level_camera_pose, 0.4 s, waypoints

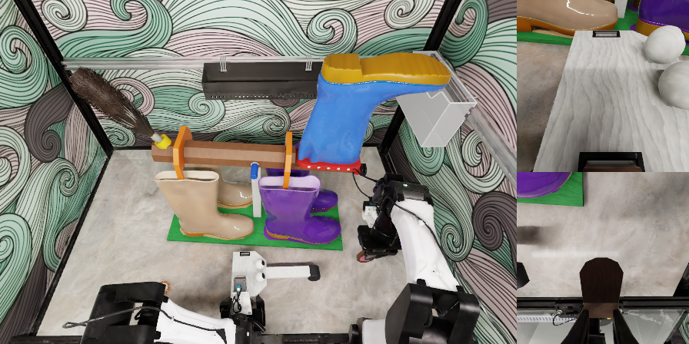R 287 733 329, -1 100 -7, 100 1 -1, 22. L -50 848 256, 2 57 82, 100 -4 1, 67. Camera 888, -1 77 64, 100 1 0
R572683332499600493600501499022 L488712314502557582600496501067

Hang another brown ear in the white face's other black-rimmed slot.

R572683332499600493600500499017 L486715316500550587600500500026
